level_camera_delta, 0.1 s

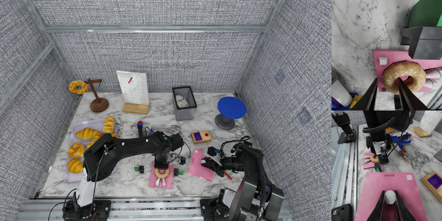R 180 761 302, -81 53 27, 31 0 95, 20. L -19 850 325, -2 100 0, -8 0 -100, 40. Camera 878, 0 78 63, 100 0 0

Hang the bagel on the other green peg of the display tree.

R500500500500500500480 L503502501500500499495
